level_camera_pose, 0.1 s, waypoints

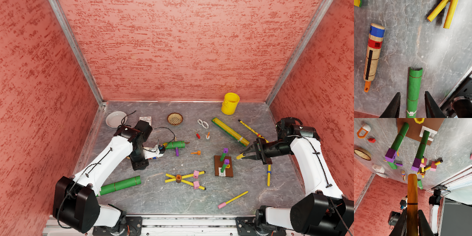R 287 661 342, -70 70 14, 10 29 -95, 13. L -152 746 336, 2 100 2, 38 1 -93, 33. Camera 883, 1 77 63, 100 -1 0
R572665335430570514510529405013 L462686334502600502538501407033

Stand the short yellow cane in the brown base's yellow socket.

R574673338428568513496515401000 L462687334502600502536501407034
